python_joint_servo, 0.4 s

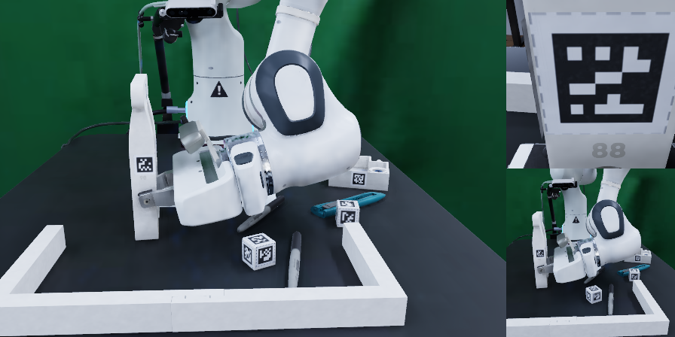R joints 42 45 -31 -128 -67 119 26, 463 -103 62, 7 -98 -21, -100 -8 0, 30. Camera 1059 -27 279, -95 9 -30, 10 100 1
arm.servo_j([0.738, 0.790, -0.546, -2.233, -1.165, 2.074, 0.454])
arm.gripper.move(0.030)

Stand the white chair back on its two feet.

arm.servo_j([0.735, 0.790, -0.546, -2.233, -1.165, 2.074, 0.454])
arm.gripper.move(0.026)
